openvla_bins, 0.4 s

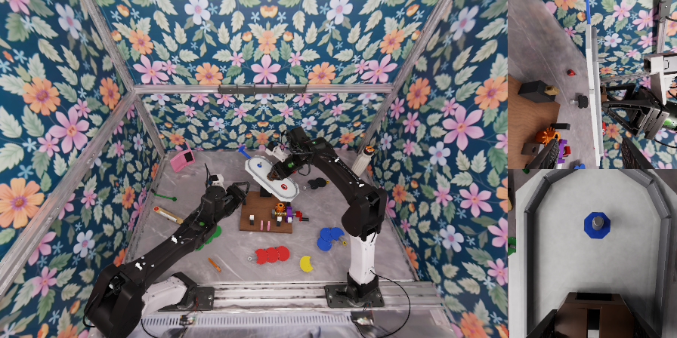R 87 21 861, -55 40 73, 61 -40 68, 58. L -35 74 784, 55 -42 73, 41 -62 -67, 53. Camera 883, 0 -64 -77

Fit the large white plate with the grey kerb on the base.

115 154 123 170 118 52 117 49 146 122 121 54 184 146
